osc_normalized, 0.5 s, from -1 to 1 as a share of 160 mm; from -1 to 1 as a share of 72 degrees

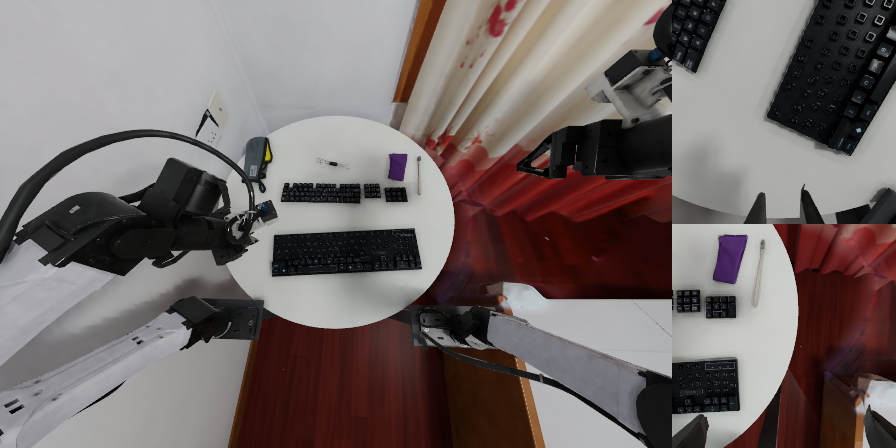R 273 -352 316, 46 2 -89, 2 -100 -1, 92. L 190 207 151, 27 -19 -94, -86 -48 -14, 18. Camera 54 -3 573, 38 2 -92, 3 -100 -1

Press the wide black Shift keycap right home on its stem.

[0.000, 0.000, 0.000, 0.000, 0.000, 0.000, -1.00, -0.138, -0.235, -0.265, 0.049, 0.008, -0.224, 0.62]
